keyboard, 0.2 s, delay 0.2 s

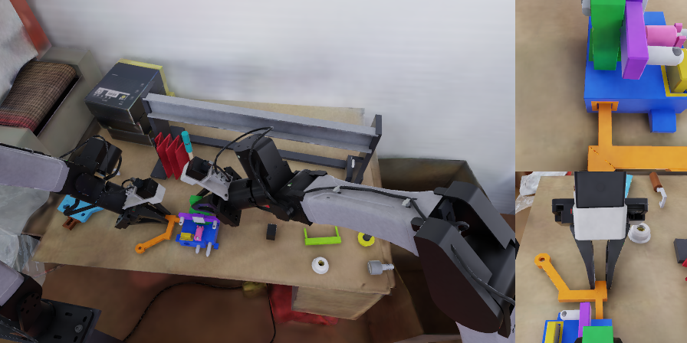R -121 566 327, -86 50 11, 12 -1 99, 14. L -216 654 340, 80 59 -9, -10 0 -99, 15. Camera 673, 0 81 58, 100 0 0

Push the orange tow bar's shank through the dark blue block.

R> x14 L> d3 r4 s4 k1 e1 l1 x14
